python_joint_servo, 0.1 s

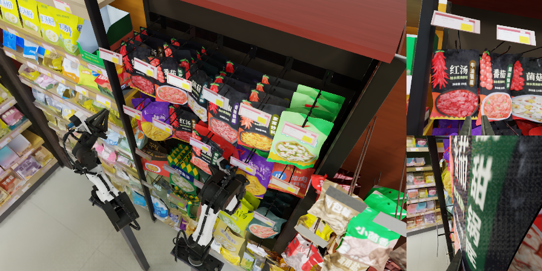R joints -5 111 30 82 -74 1, 343 -97 1164, 36 93 0, 93 -36 -1, 21. L joints 70 27 23 71 57 -68, 165 275 1466, 86 -8 51, -14 -99 8, 10. Camera -302 -446 2273, 54 33 -77, 52 -85 0
right.servo_j([-0.086, 1.935, 0.517, 1.425, -1.293, 0.017])
right.gripper.move(0.021)
left.servo_j([1.222, 0.470, 0.408, 1.232, 0.989, -1.188])
left.gripper.move(0.010)

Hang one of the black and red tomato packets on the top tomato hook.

right.servo_j([-0.089, 1.864, 0.489, 1.298, -1.323, 0.011])
right.gripper.move(0.000)
